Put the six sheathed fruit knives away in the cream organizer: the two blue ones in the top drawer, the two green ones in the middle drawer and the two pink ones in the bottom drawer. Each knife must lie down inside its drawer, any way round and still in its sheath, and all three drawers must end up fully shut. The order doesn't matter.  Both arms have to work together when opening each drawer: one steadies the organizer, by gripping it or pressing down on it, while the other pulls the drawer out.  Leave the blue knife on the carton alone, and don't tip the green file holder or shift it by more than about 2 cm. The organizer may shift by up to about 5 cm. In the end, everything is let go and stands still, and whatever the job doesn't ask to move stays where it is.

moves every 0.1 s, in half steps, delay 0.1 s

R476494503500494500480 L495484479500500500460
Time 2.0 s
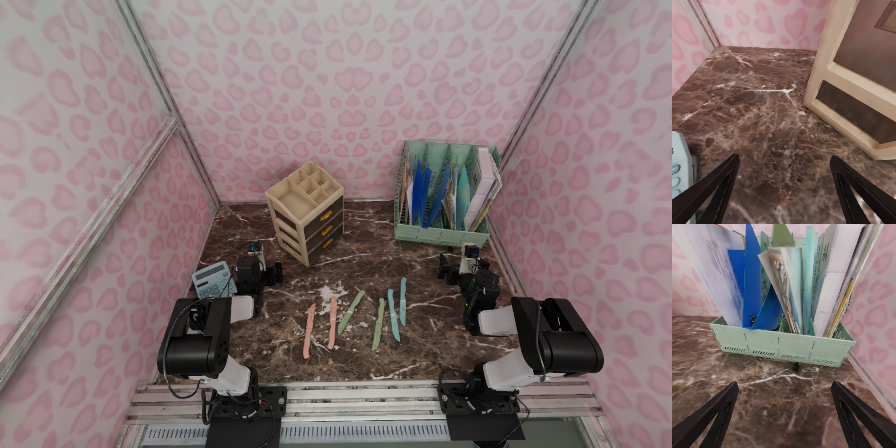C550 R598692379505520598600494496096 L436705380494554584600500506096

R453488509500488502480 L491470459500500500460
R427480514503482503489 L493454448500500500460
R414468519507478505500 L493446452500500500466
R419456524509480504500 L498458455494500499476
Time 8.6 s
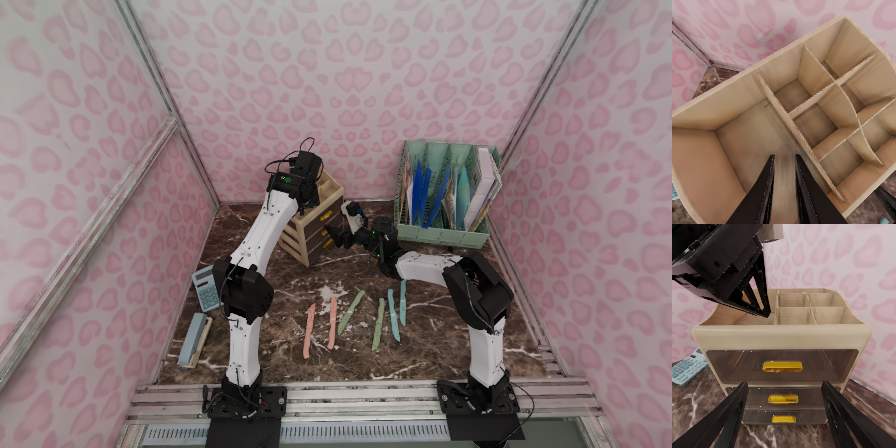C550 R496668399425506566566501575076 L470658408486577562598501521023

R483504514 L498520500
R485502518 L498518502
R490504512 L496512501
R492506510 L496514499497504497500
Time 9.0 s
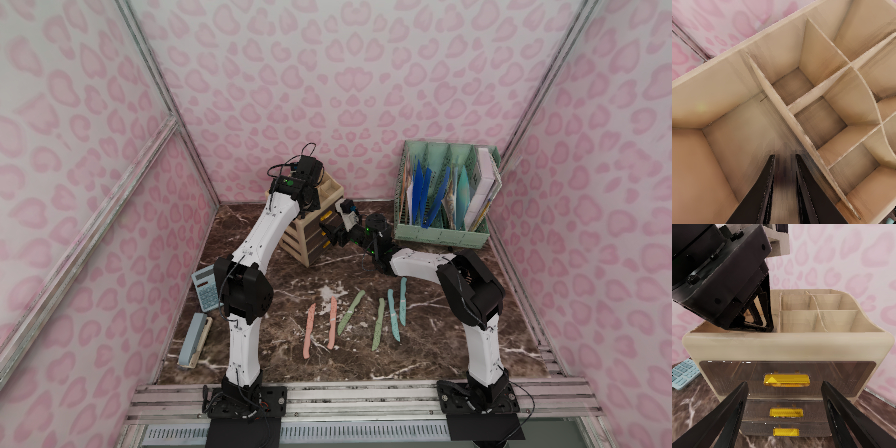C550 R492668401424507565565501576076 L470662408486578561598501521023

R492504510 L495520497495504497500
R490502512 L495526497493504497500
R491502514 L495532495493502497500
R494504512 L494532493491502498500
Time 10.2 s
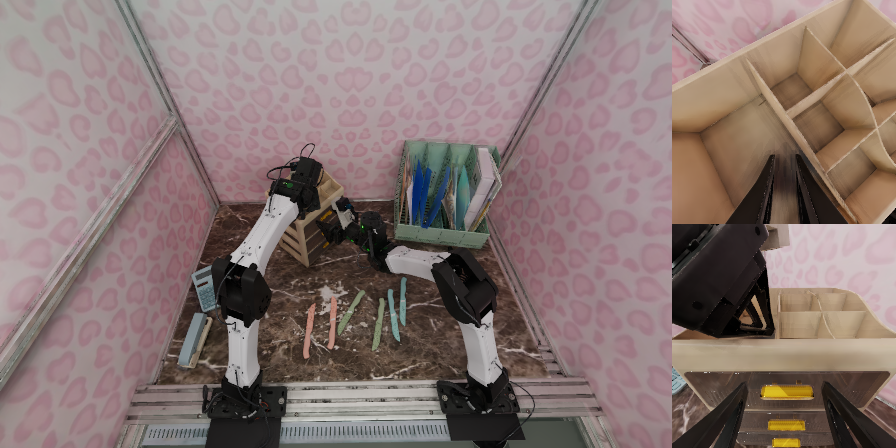C550 R490669403425507566566501575076 L471661409487576563598499521023

L493532489487502499500
L493532489488502501500
L493532489488502501500
L493532489488502503500
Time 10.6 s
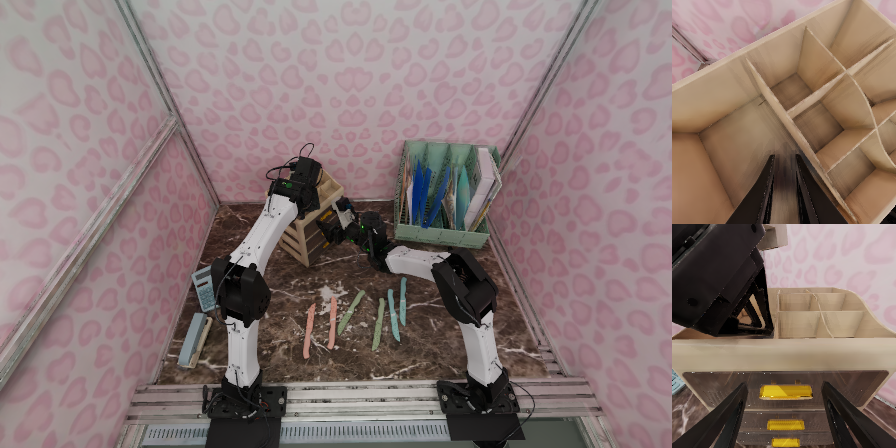C550 R490669403425507566566501575076 L471661409488576563598498521023

R500500502500500500460 L493530489488502503500
R502500502500500500460 L493530489488502503500
R500502502500500500460 L493532489488502503500
R500502500500500500460 L493530489488502503500
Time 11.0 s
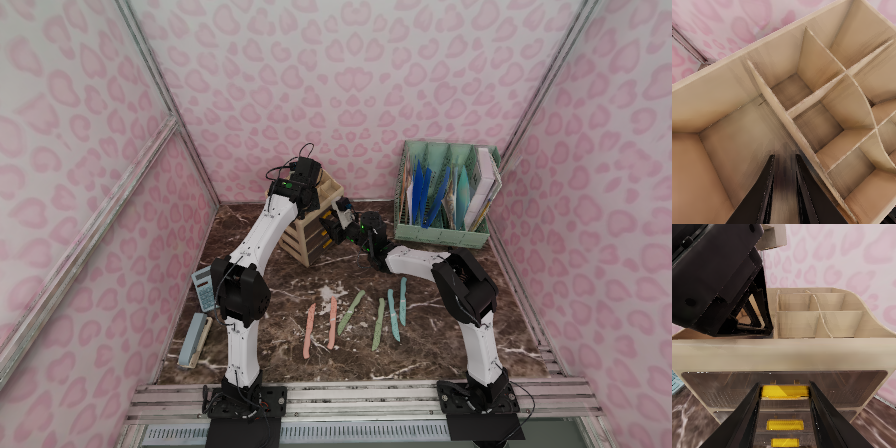C550 R490669403425507566566501575049 L471661409488576563598498521023

R503502497500500500460 L493532489488502503500
R507500494500500500460 L493532489488502501500
R526502478 L493532489488502501500
R543502462 L493532489486502503500
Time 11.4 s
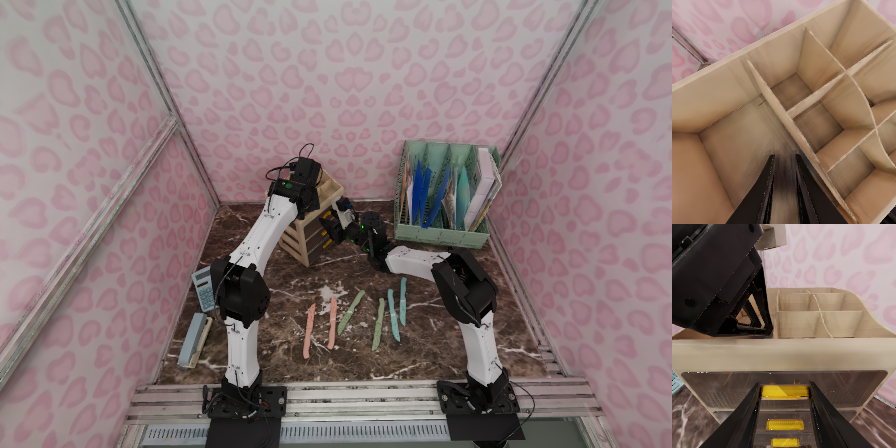C550 R490669403425507566566501575049 L471661409488576564598498521023

R563502445 L493530489486502503500
R570500437 L493532489486502503500
R568500440 L494530491488500503500
R549500454 L494530491488500503500
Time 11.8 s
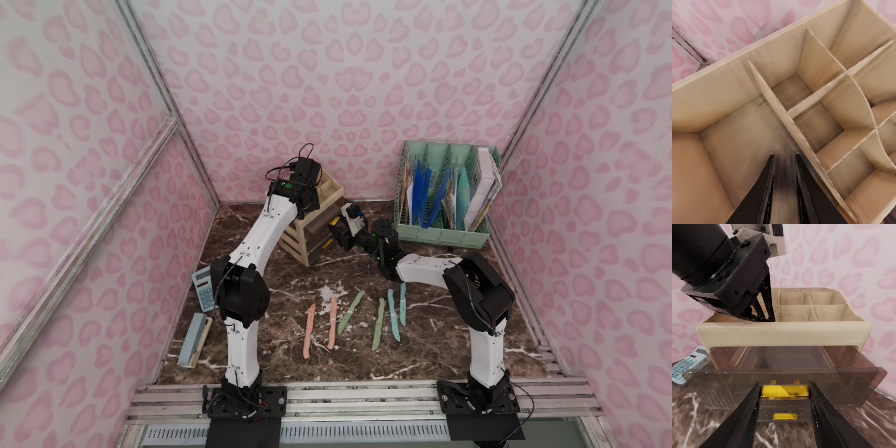C550 R500668394426506567567501574049 L471661409489576564598498520023

R540500460 L494530491488500503500
R537500463 L494530491488500503500
R538500461 L493530489488500503500
R535498464 L493530489488500503500
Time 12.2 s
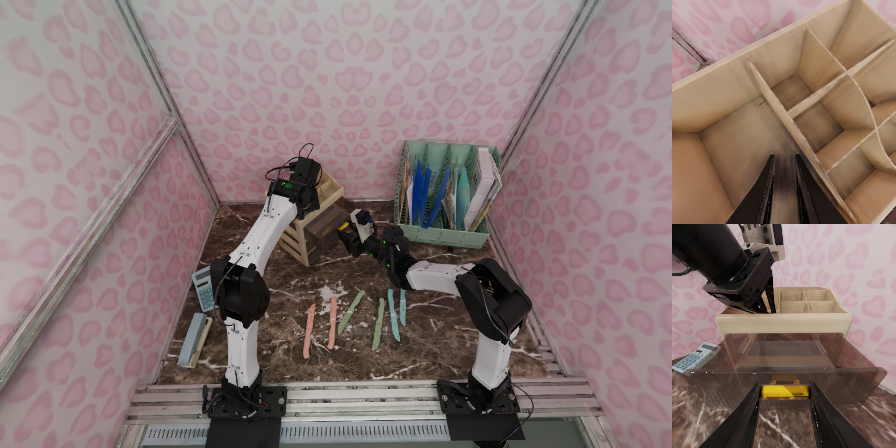C550 R505668390426506567567501574049 L471661409489576564598498520023

R530498469 L493530489488500503500
R524498472 L493530489488500503500
R523498474 L493530489488500503500
R523498474 L493530489488500503500
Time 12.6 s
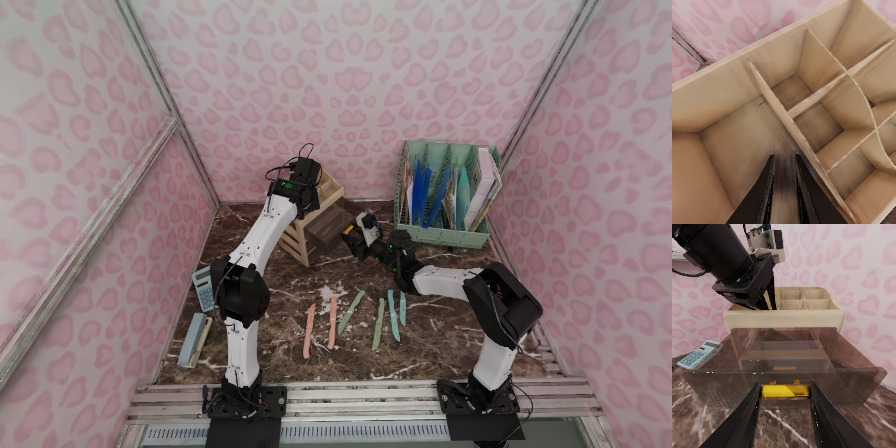C550 R508668387426506567567501574049 L471661409489576564598498520023

R523498474 L493530489488500503500
R523498474 L493530489488500503500
R518498480 L493530489488500503500
R513498483 L493530489488500503500
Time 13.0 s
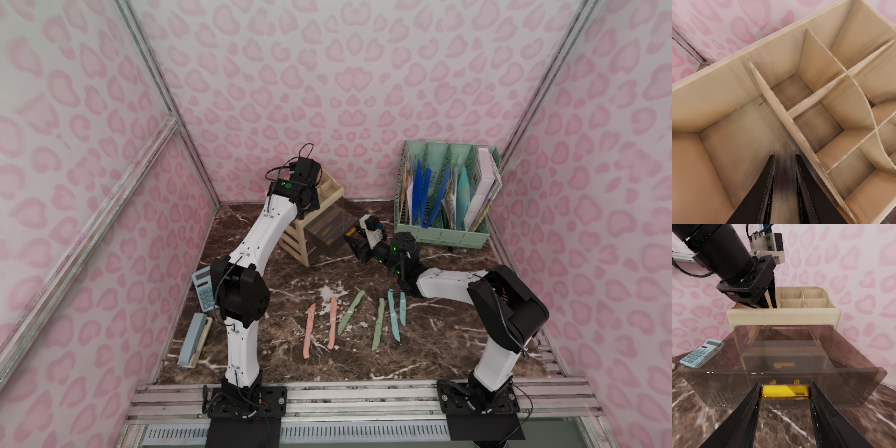C550 R510668385426507567567501574049 L471661409489576564598498520023

R511498485 L493530489488500503500
R511498485 L493530489488500503500
R511498485 L493530489488500503500
R511498485 L493530489488500503500
R508498488 L493530489488500503500
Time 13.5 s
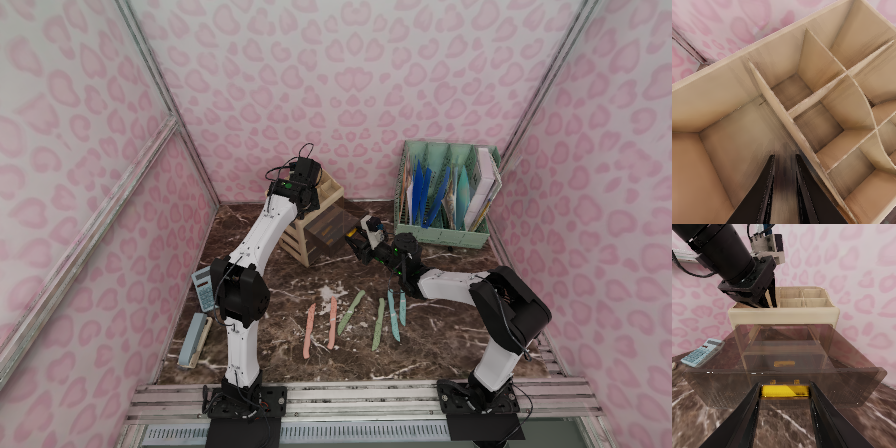C550 R511668385426507567567501574049 L471661409489576564598498520023

R503498493 L493530489488500503500
R499498496 L493530489488500503500
R499498496 L493530489488500503500
R499498496 L493530489488500503500
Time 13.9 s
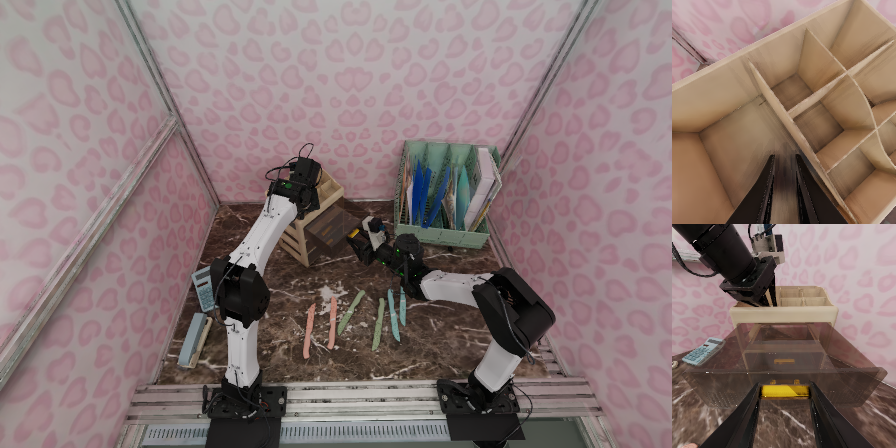C550 R512668384426507567567501574049 L471661409489576564598498520023

R497498497 L493530489488500503500
R498498498 L493530489488500503500
R498498498 L493530489488500503500
R498498498 L493530489488500503500
R498498498 L493530489488500503500
R498498498 L493530489488500503500
R498498498 L493530489488500503500
R498498498 L493530489488500503500
R498498498 L493530489488500503500
R498496498 L493530489488500503500
R498498498 L493530489488500503500
R498498498 L493530489488500503500
R498498498 L493530489488500503500
R498498498 L493530489488500503500
R498498498500498500528 L493532489488500503500
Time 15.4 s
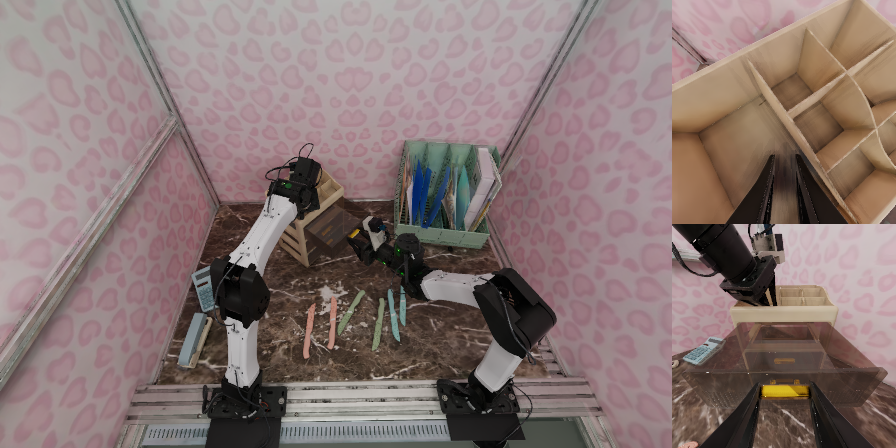C550 R512668384426508567567501574049 L471661409489576564598498520023

R498498498500498500528 L493530489488500503500
R498498498500498500525 L493530489488500503500
R506494509502508500500 L493530489486500503500
R509494512502510500500 L493530489486500503500
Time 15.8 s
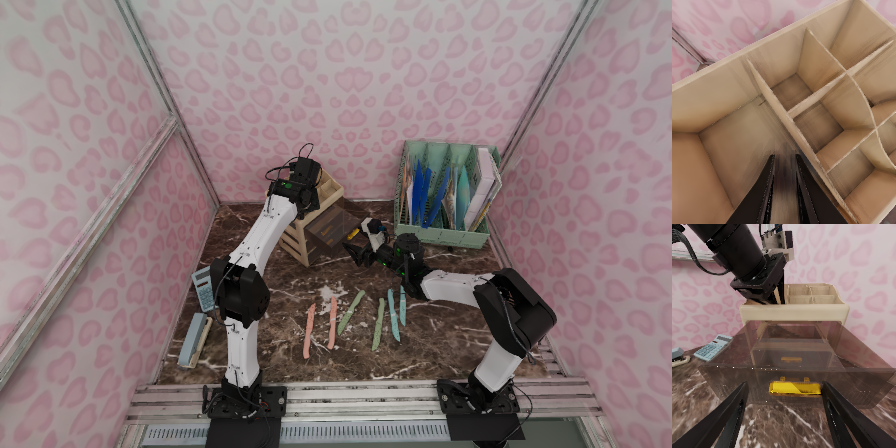C550 R510669382422508562562502578075 L471661409489576564598498520023

R509494514502512500500 L494530491488500503500
R509494514502510502500 L494528491488500503500
R527488494502508502500 L494502491493500504500
R543484474502506502500 L493476489495500503500
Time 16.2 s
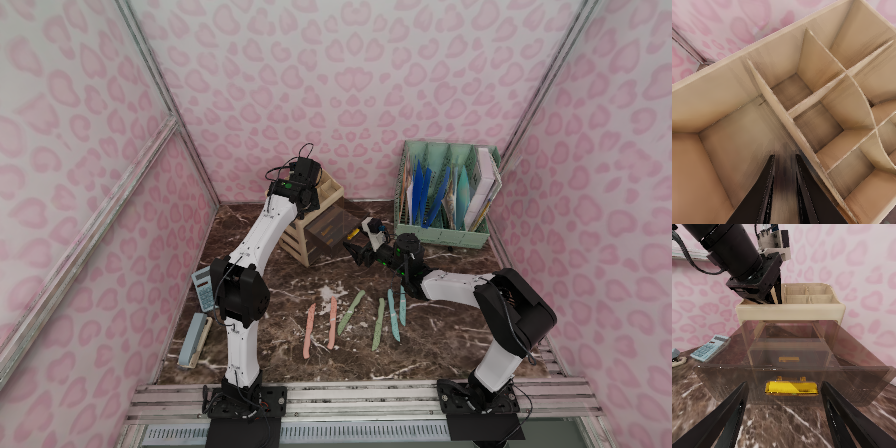C550 R511669383424509564564502576075 L471661409489576564598498520023

R564484457 L498448480499500504500
R579492458500504498500 L502424473507500505500
R561506470 L503422477513500503500
R556520485492502494500 L505410468517500504500
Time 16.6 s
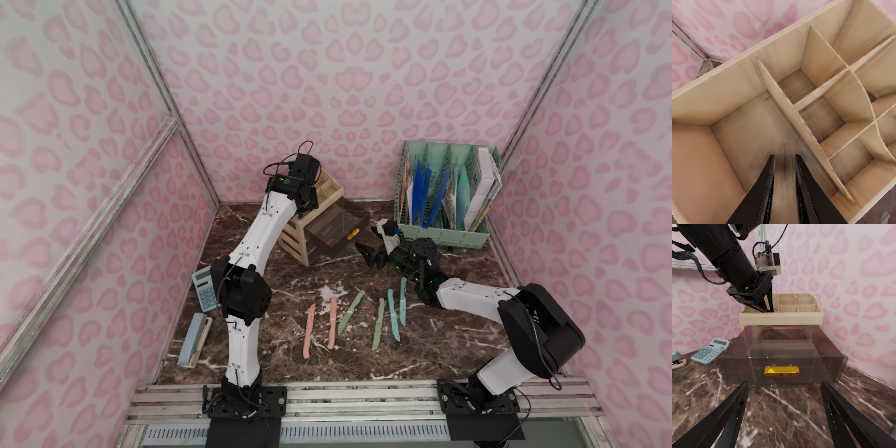C550 R523662377427505568568500573075 L470659406487579560598501520023

R556532496490500492500 L509392457523500503500
R566540504488502490500 L511370448529500502500
R575538506488502490500 L512358442533498501500
R575536504490502490500 L509364441531496499500
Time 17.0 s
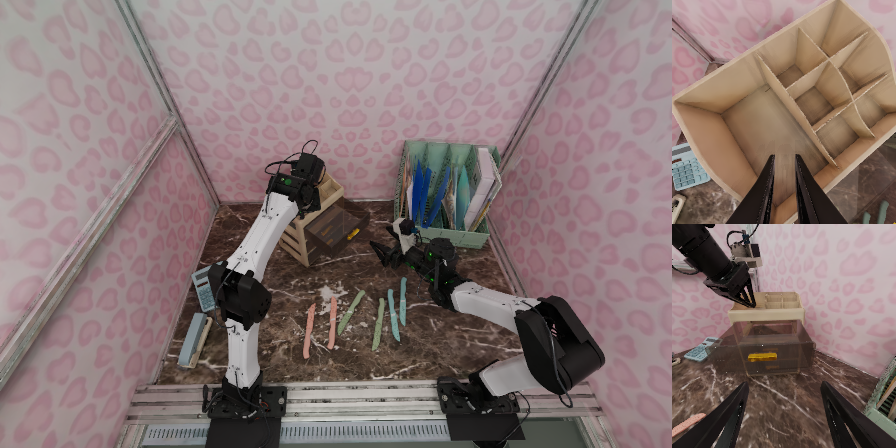C550 R534663379431508572572502570075 L472651400487577562598503517023

R566536502490500490500 L507386449527496500500
R566538502490500490500 L518414443520498500500
R566538504488500490500 L528434432516498498500
R557536499488498492500 L529444438514500499500
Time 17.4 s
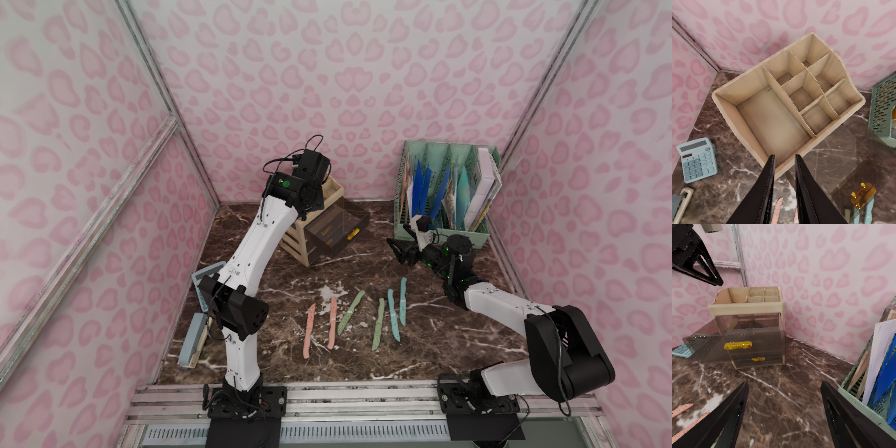C550 R546664381434511575575501566075 L476643393487574566599503516023

R551534499490498492500 L534456433512500497500
R544532496490496492500 L534464433510500498500
R549532499490498492500 L539470426508500498500
R549528501490498494500 L547472424507500496500
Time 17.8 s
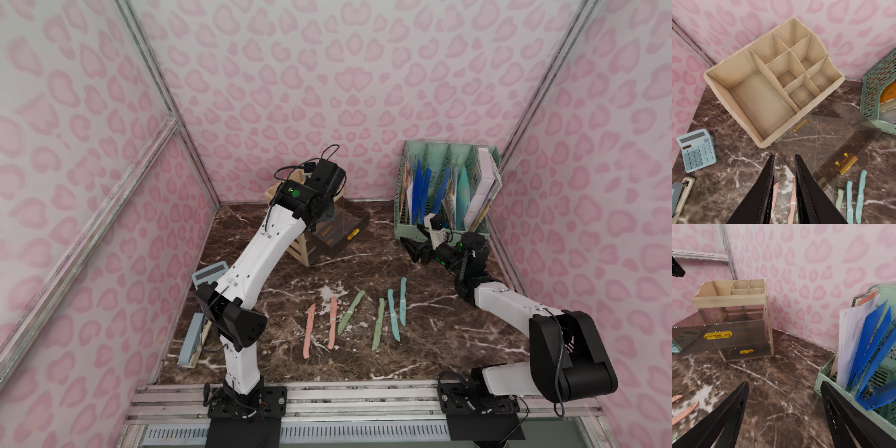C550 R556667383438515577578502563075 L483643383489575565599504512023

R546524502492498494500 L547476426507500494500
R544520505493496495500 L544480429507498494500
R525514503495494497500 L522476452509496496500
R526510505497496497500 L523482458509496494500
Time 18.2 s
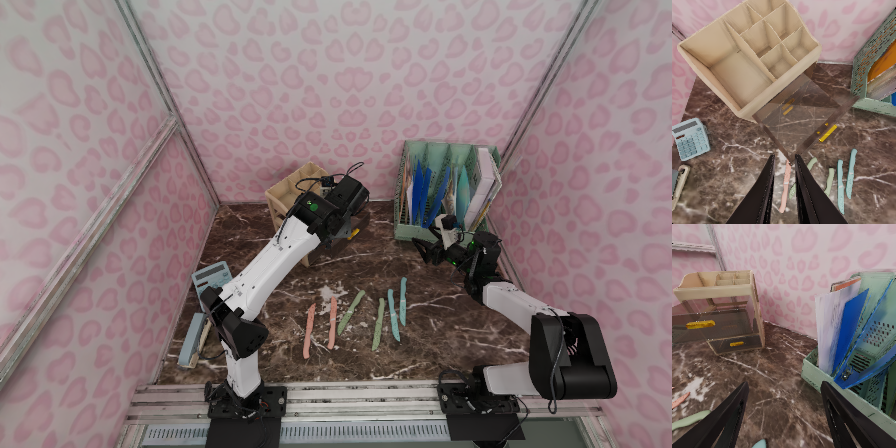C550 R566669384441520578580503560075 L494646372492577563600505507023

R526512505497496497500 L530492460507498494500
R537514508495498495500 L543500454505500495500
R539514510495498495500 L554510457505504493500
R535518511493496495500 L556520467503502493500
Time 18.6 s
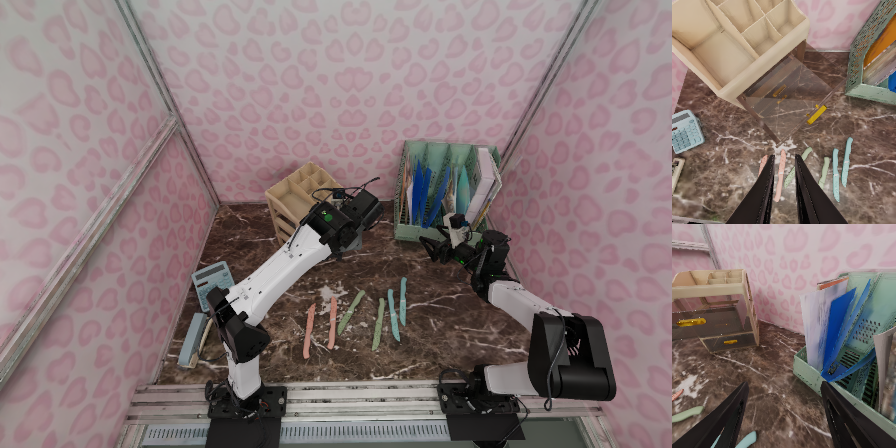C550 R572669385443520580581502558075 L501650365493579561600505505023

R533524509493496495500 L554532478501502494500
R518526506491496498500 L543514492505500493500
R515524505491496498500 L548524495502500491500
R518522506494496499500 L558532495500502492500
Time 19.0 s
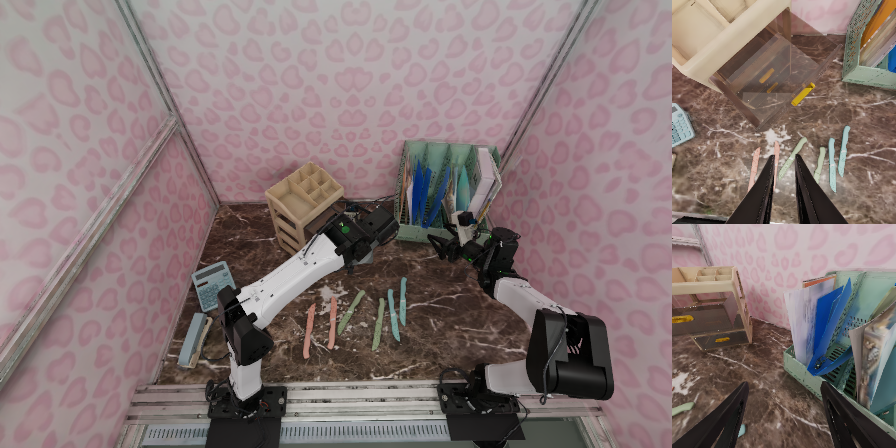C550 R577669387445522580583501556075 L507656361493581558600507502023

R526520508493496497500 L570544491498504490500
R518522506494496499500 L556532494500504492500
R513520505494494499500 L558532493500504492500
R513520505494494499500 L560532495500504490500
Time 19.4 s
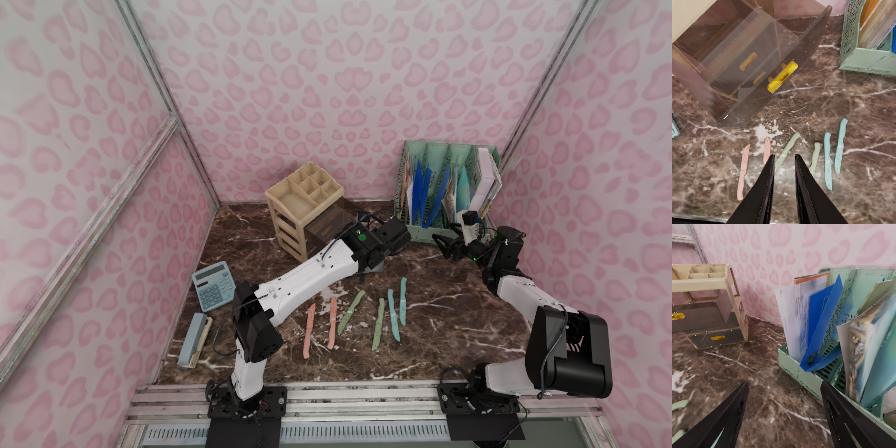C550 R581670388446524581583501555075 L514665359494584554600507500023

R520520508494496499500 L572542492498506490500
R513520505494496499500 L558530493500504490500
R509520504494496499500 L560532493500504490500
R509520504494496499500 L562532492500504490500
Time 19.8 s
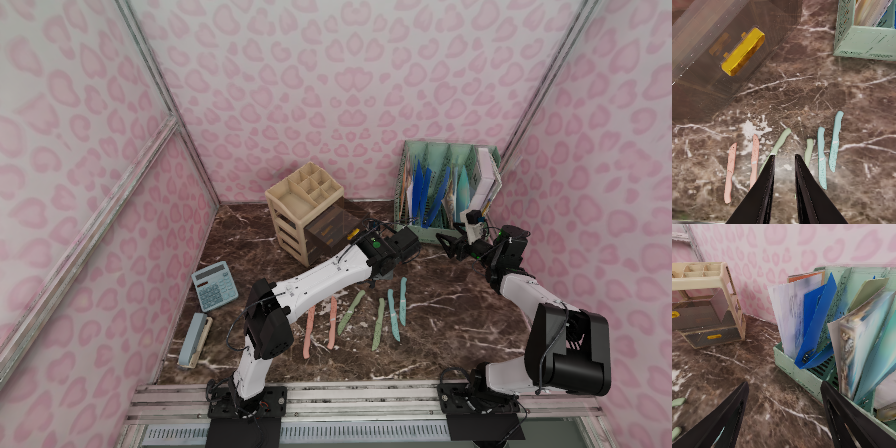C550 R584670388447525581584501554075 L521674357496586551600507496023

R513520505494496499500 L572544490498506490500
R510520506496496499500 L560530493498506492500
R507520505494494501500 L562528492498504490500
R505520503494494501500 L567524495499504488500
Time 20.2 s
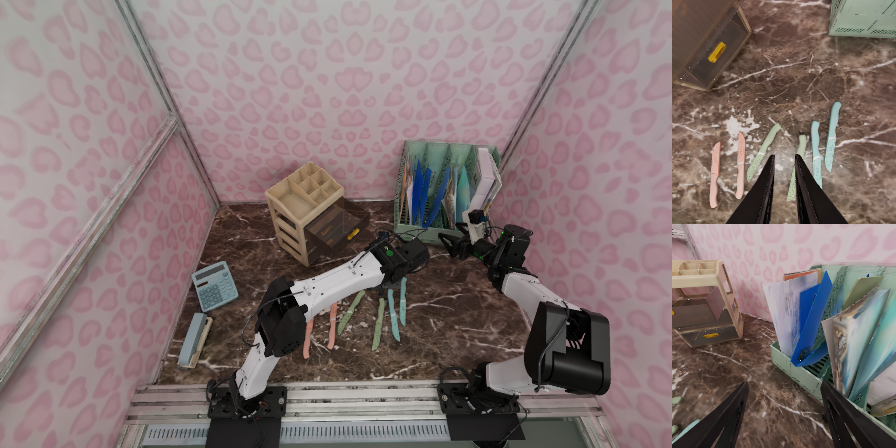C550 R587671389448526582584500554075 L528684355496589545599508493023

R507518505494496501500 L579530495499506486500
R505518503496494501500 L566518493501506487500
R501518504496494501500 L566520491499506488500
R501518504496494501500 L570520493499504486500
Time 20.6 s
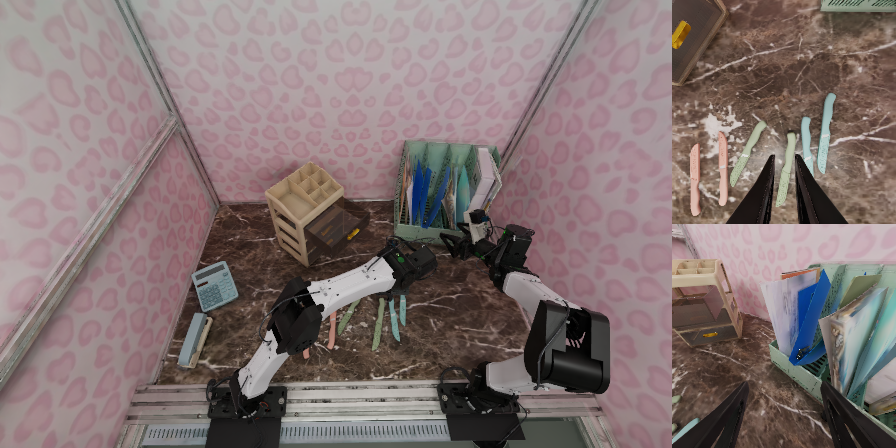C550 R588671389448526582585501553075 L535693353498591541599507490023

R501516504496494501500 L577526495499506486500
R501516504496494501500 L566522493499504488500
R501516504496496501500 L558518493500504490500
R498518502496496501500 L554506494500504490500
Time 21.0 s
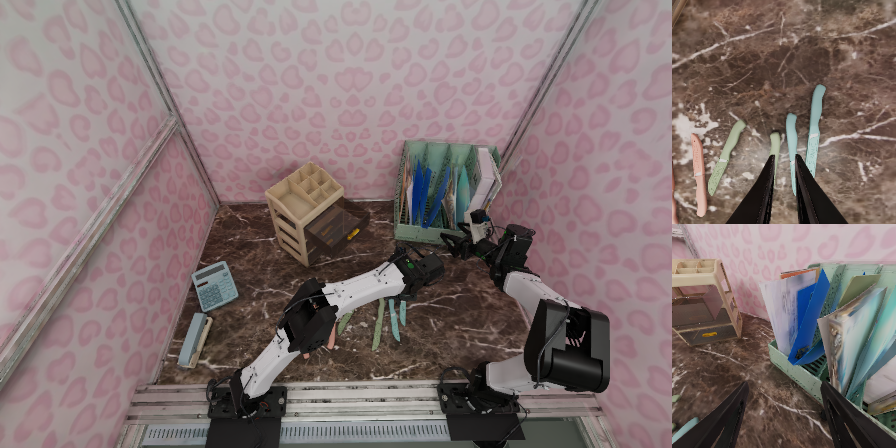C550 R588671389448526582585500553075 L543701352499593538599506487023

R498518502494494501500 L552502496502504489500
R498518502494494501500 L546502496502504489500
R498514502496496501500 L539502493502502491500
R498508500 L536496496502502491500
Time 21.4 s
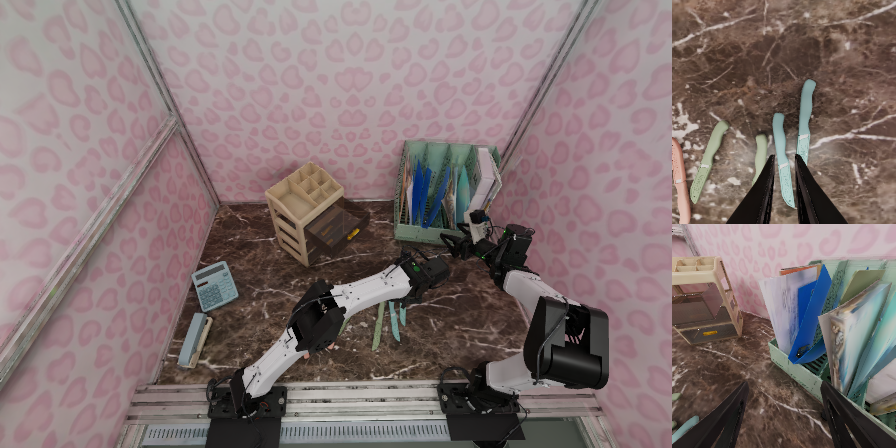C550 R588673390447527580584502555075 L547704351501594535599504485023

L539492500504502491500
L536492498504502491500
L534494496503502493500
L532494495503502493500
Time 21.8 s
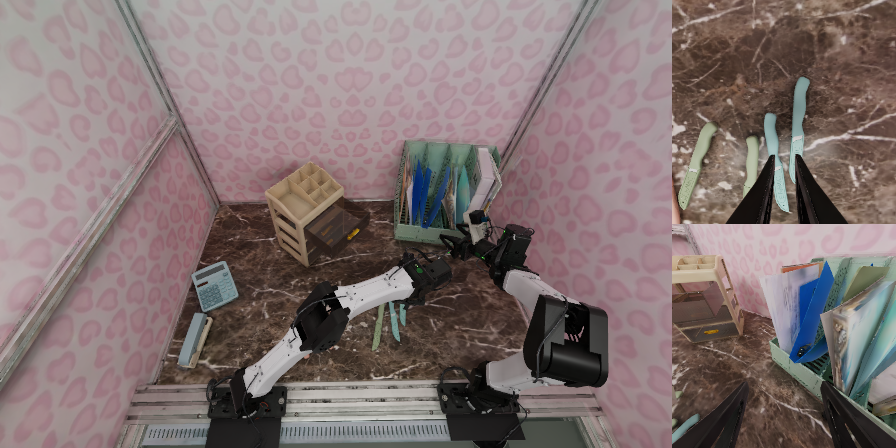C550 R588673389446527580583502555075 L549706351502594535599503485023

L528490498503502493500
L520486498505500493500
L518482498505500493500
L518482498505500495500
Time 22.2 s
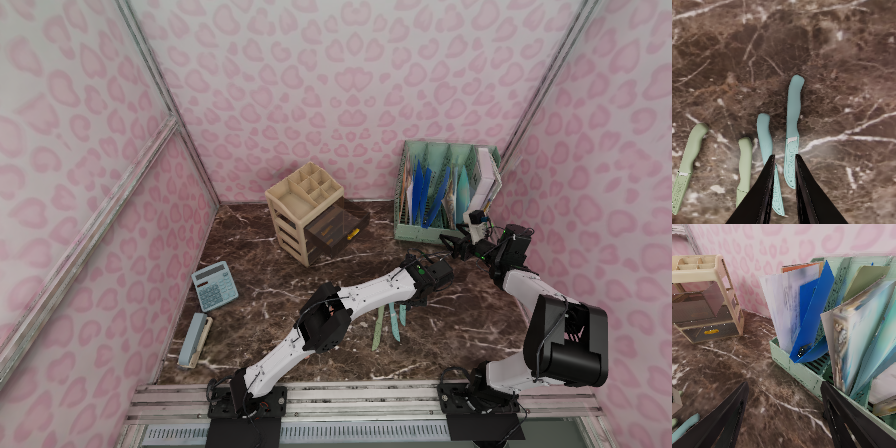C550 R588673389446527580583502555075 L551707351503594534599502484023

L516482498505500495500
L518482498505500495500
L514484499505500495500
L508488500
L503494503
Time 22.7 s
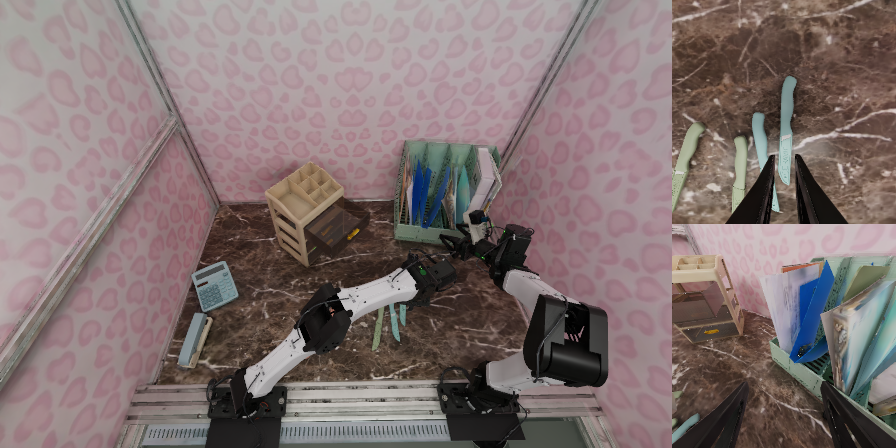C550 R588673389446527580583502555075 L553706350505594535599500484023

L499496506
L499496506
L499496504
L499498504
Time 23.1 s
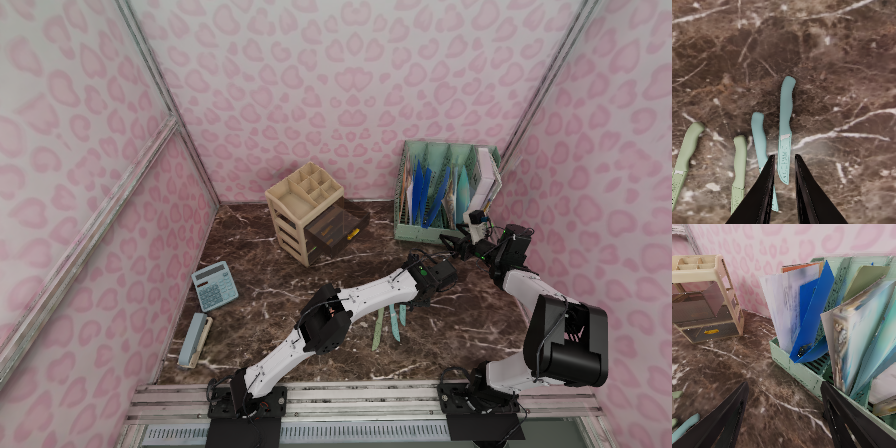C550 R588673389446527580583502555075 L553706350505593535599500484023

hold
hold
hold
hold
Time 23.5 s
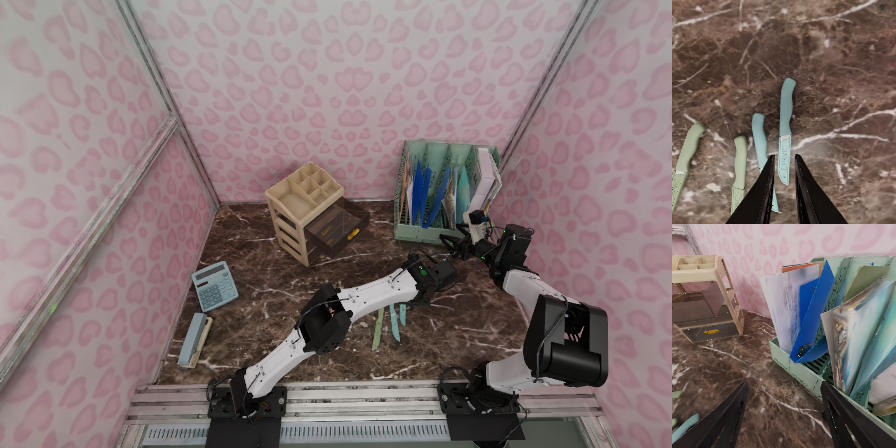C550 R588673389446527580583502555075 L553705350506593536599500484023

hold
L502522510500502500513
L502540518500502500513
L505554521500502500507
L500552518
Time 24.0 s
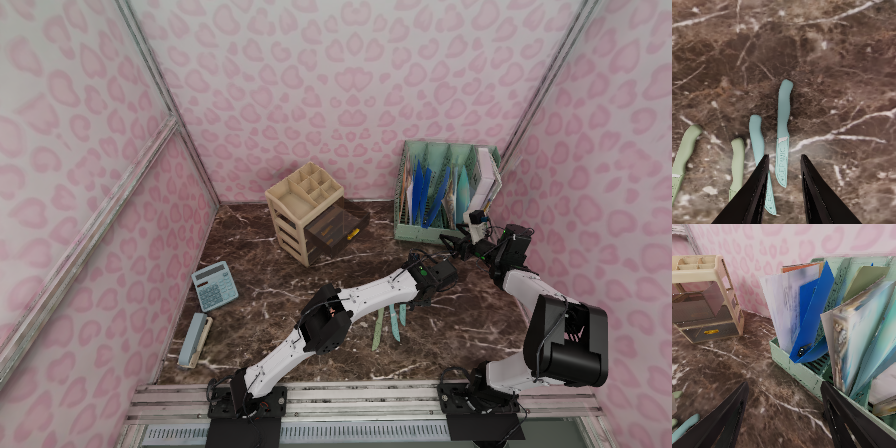C550 R588673389446527580583502555075 L554706351507593536599499484035

L498552519
L498544517
L499540515
L497540513
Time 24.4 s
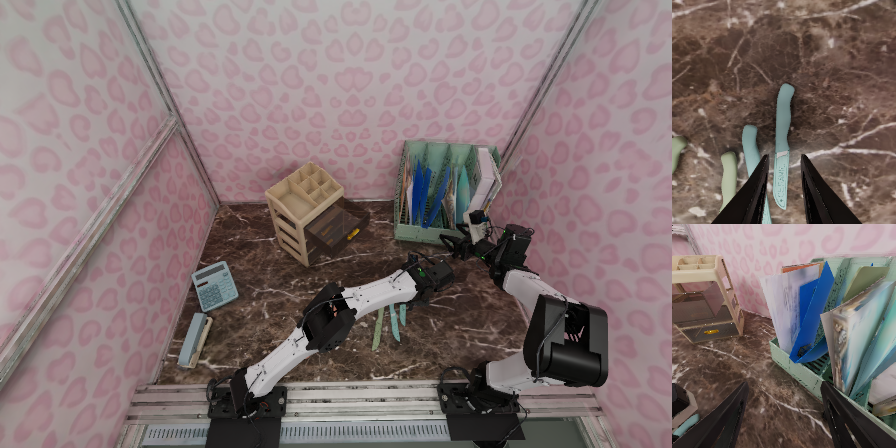C550 R588673389446527580583502555075 L555712354507593537599499484035

L496540511
L496538509497504503500
L496536509497504503500
L494536510497504503500
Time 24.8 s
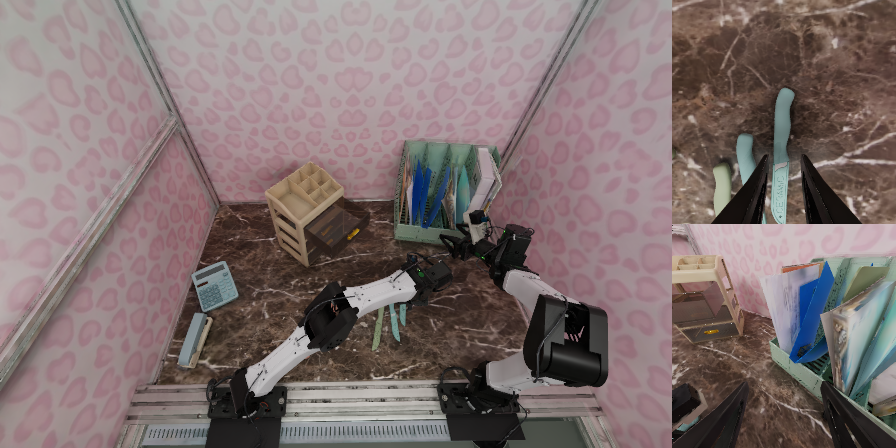C550 R588673389446527580583502555075 L555715356507593537599499484035

L495532507
L495528505
L494524501
L494520499
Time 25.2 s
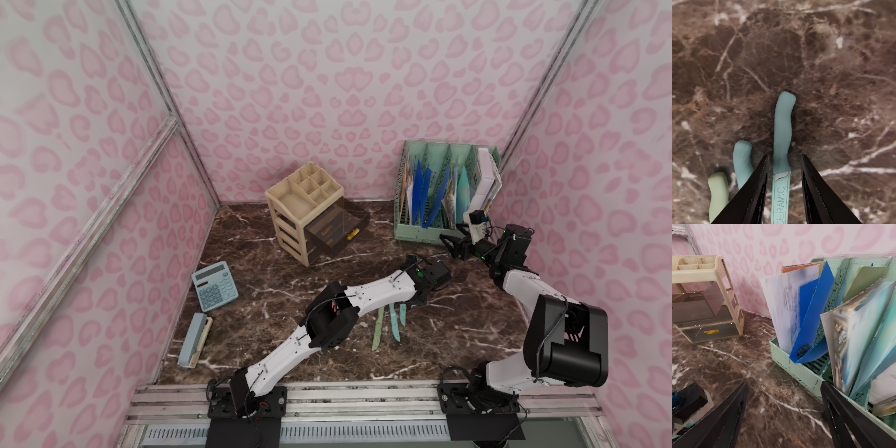C550 R588673389446527580583502555075 L555717357507593537599500484035

L494520499
L494520499
L496516499
L498510498
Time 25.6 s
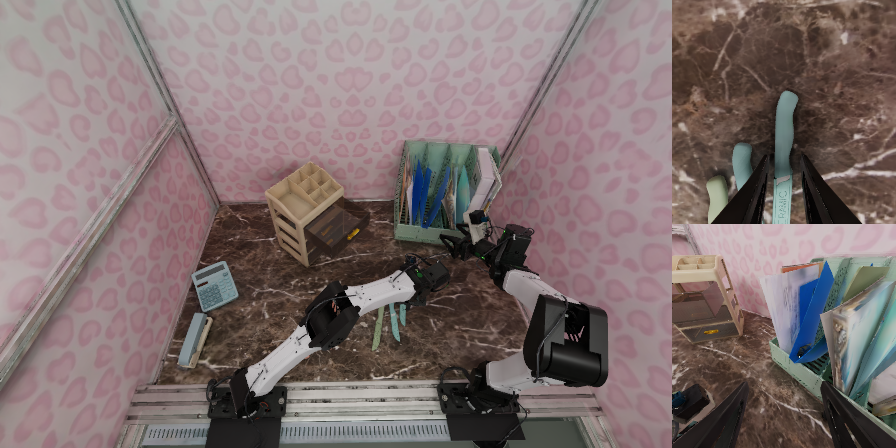C550 R588673389446527580583502555075 L555718357506593537599500483035

L500506498
L499504496
hold
hold
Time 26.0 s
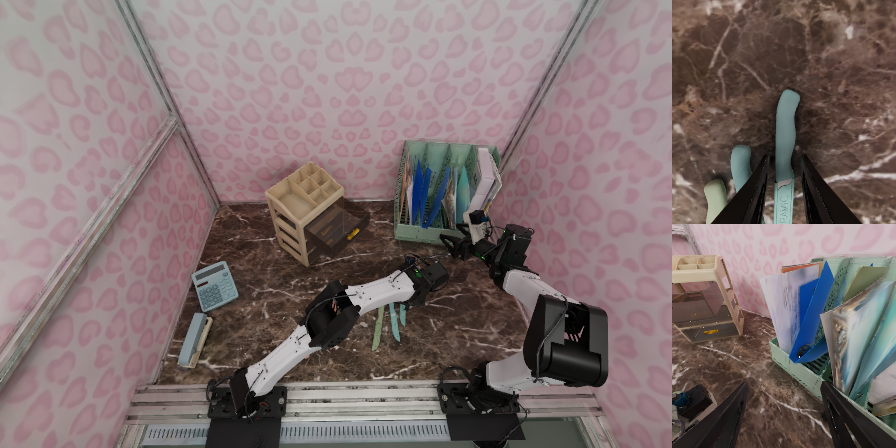C550 R588673389446527580583502555075 L554719357506593536598500482035

hold
hold
L500500500500500500465
L500500500500500500465
L500500498500500500484
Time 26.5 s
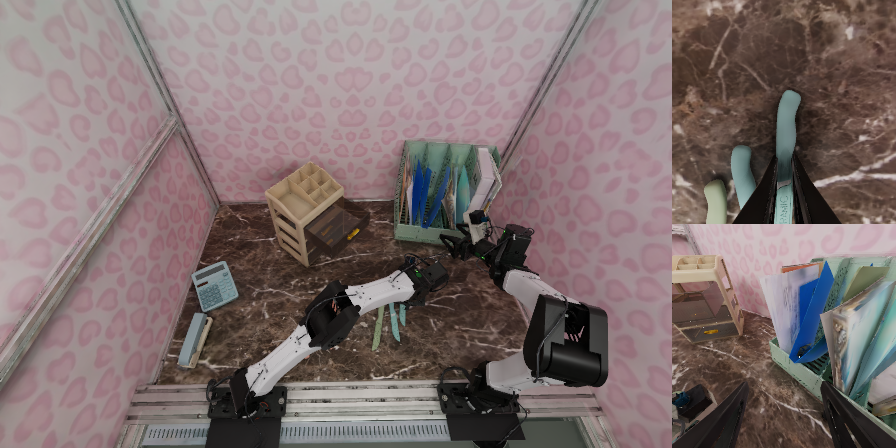C550 R588673389446527580583502555075 L554719357506593536598500482017

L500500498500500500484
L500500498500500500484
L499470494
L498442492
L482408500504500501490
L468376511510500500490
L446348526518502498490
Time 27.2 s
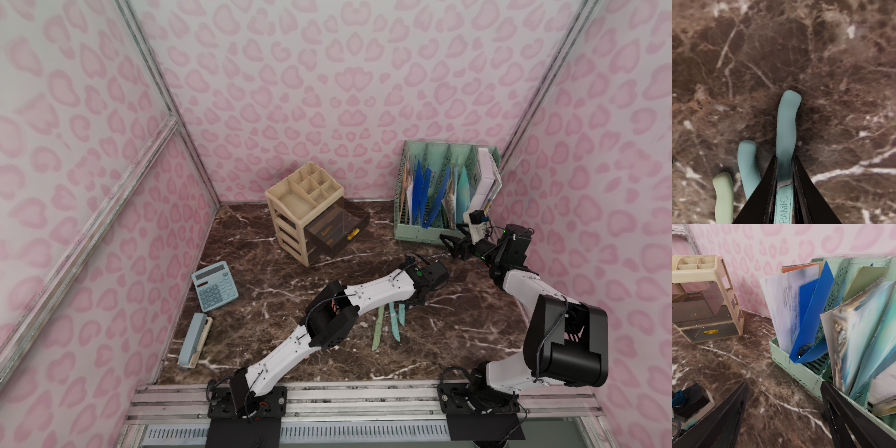C550 R588673389447527580583502555075 L553717356504594535598502482015

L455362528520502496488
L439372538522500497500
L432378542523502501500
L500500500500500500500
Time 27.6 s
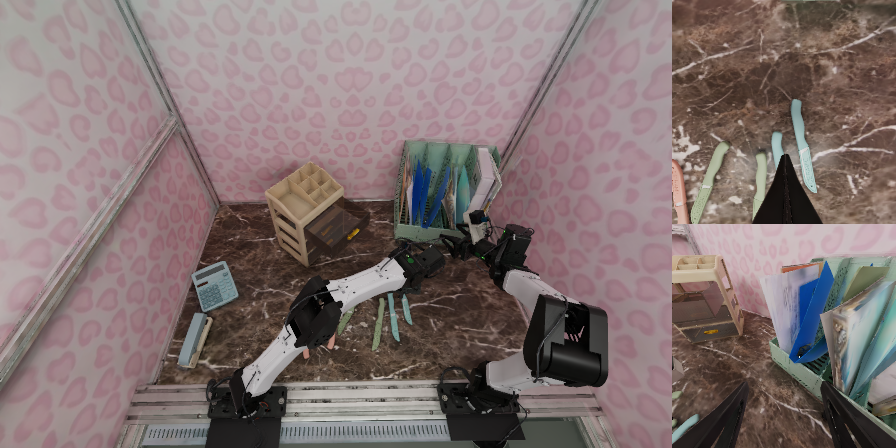C550 R588673389447527580583502555075 L546700359506591540598502481000

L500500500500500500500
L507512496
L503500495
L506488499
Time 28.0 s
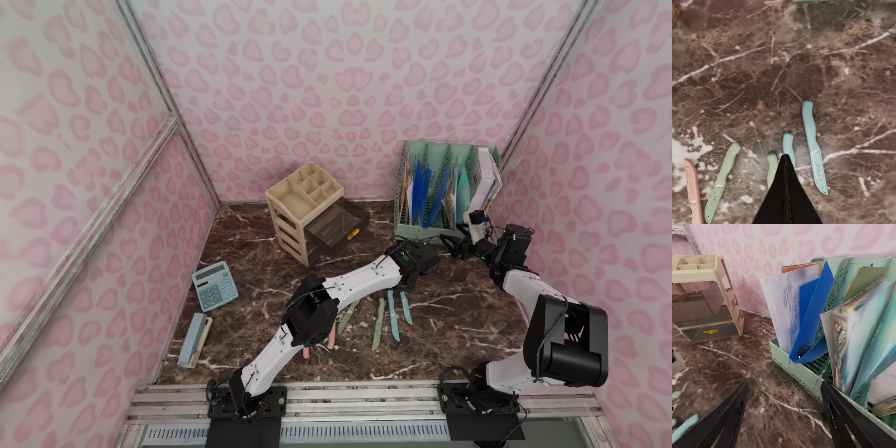C550 R588673389447527580583502555075 L543701360504592539598504481000

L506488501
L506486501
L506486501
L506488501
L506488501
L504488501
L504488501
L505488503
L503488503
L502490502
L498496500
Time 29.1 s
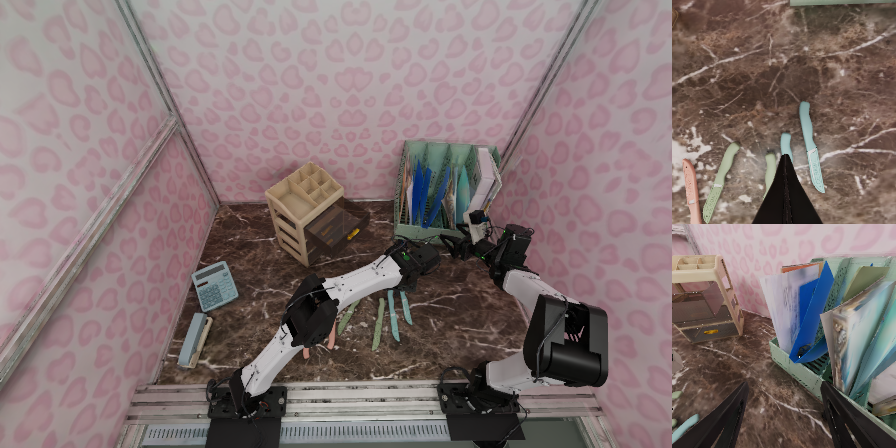C550 R588673389447527580583502555075 L544700360505591540598502481000

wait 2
L514508489499490494536
L529518481496482491536
L534524478495478489523
L534534478494478491500
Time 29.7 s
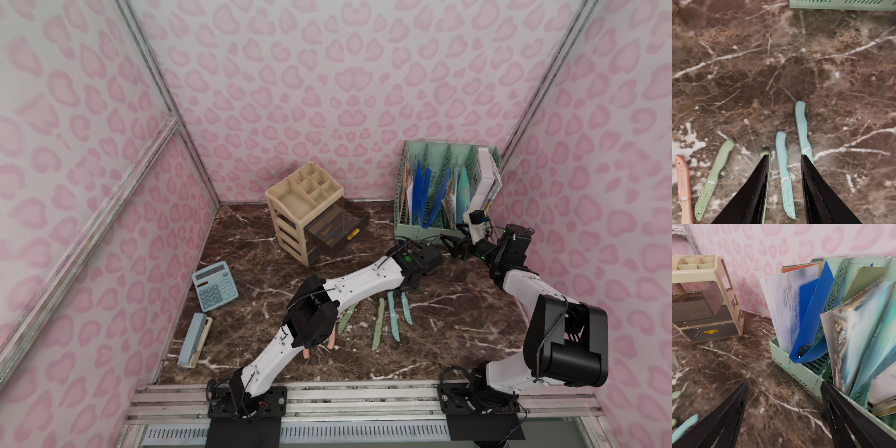C550 R588673389447527580583502555075 L547698359508591541599498486035

L520550479491478496500
L513552483489480498500
L509546486492484500500
L509538486492486500500
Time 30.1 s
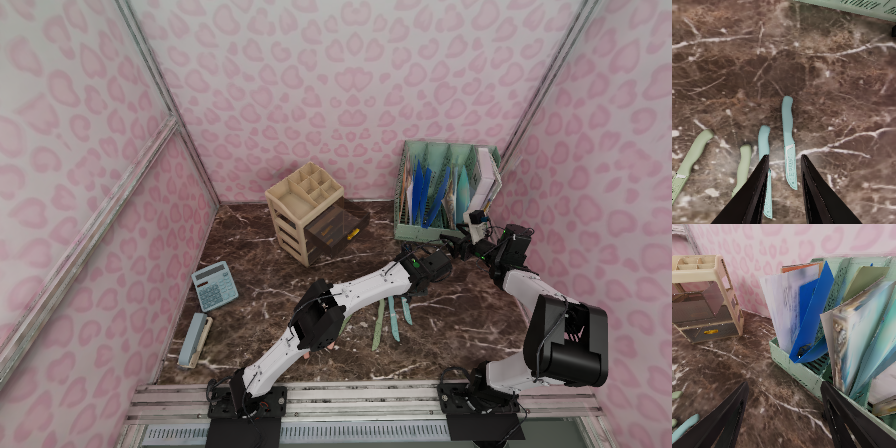C550 R588673389447527580583502555075 L552701356509591541600493495035

L509536486492488500500
L509538486492490502500
L507542486492490502500
L503540487493492504500
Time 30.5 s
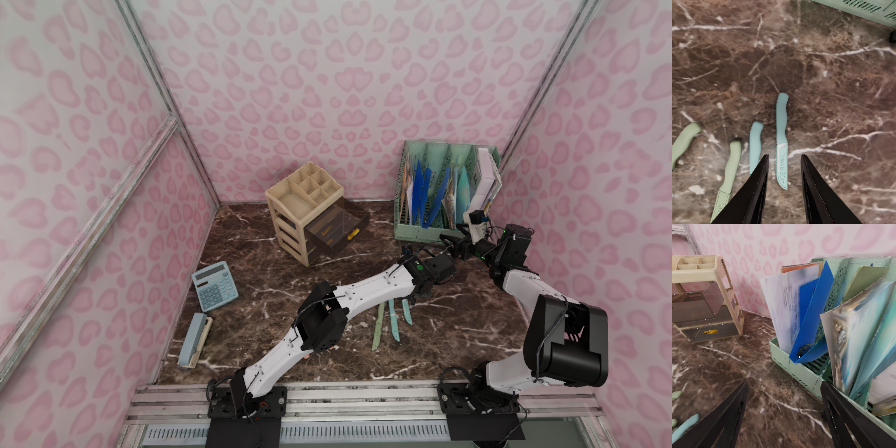C550 R588673389447527580583502555075 L555702355510591541599489502035

L500538490493494504500
L496532493493498506500
L495530495493500506500
L495530495493500506500
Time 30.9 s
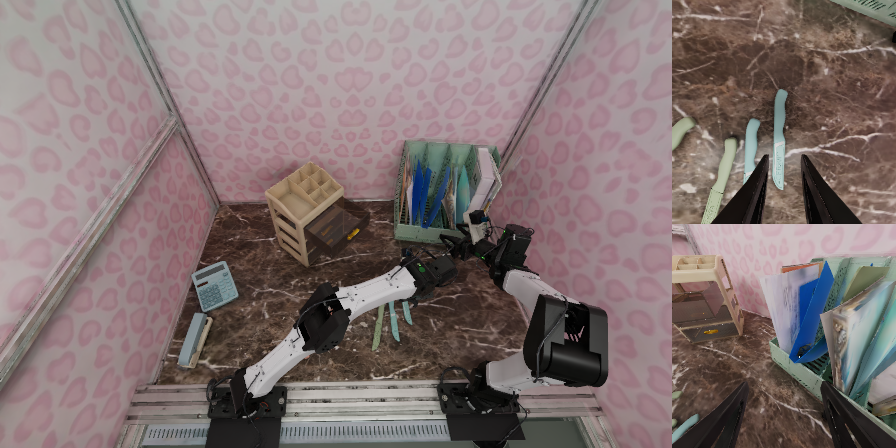C550 R588673389447527580583502555075 L555703354509591540599488504035

L497532495493500506500
L495528495495500505500
L495518497
L496506499
